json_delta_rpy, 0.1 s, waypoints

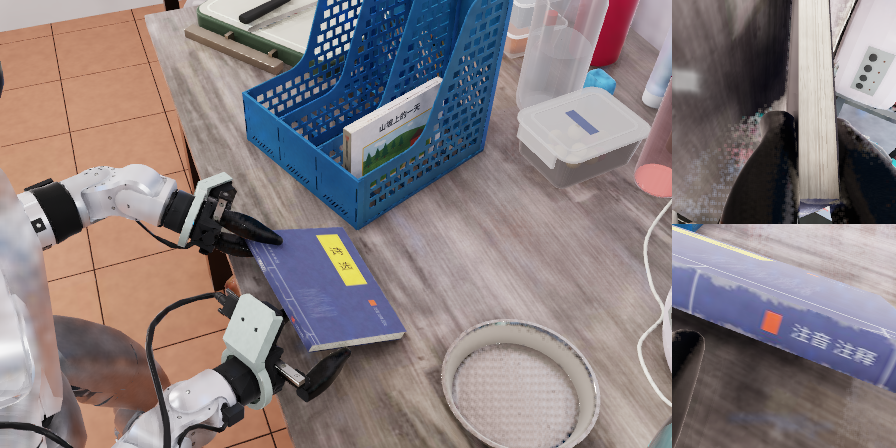R 288 -87 34, 95 23 -21, 26 -96 12, 78. L 301 39 56, 70 -62 -36, 42 -4 91, 13. Camera 68 -498 706, 36 59 -72, 86 -52 0

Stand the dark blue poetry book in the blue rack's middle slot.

{"right": {"position": {"x": -4.8, "y": -4.1, "z": 0.0}, "rotation": {"roll": -0.5, "pitch": 0.4, "yaw": 0.4}, "grip": 0.99}, "left": {"position": {"x": -2.4, "y": -4.2, "z": 10.0}, "rotation": {"roll": -0.4, "pitch": -3.0, "yaw": -0.5}, "grip": 0.00}}
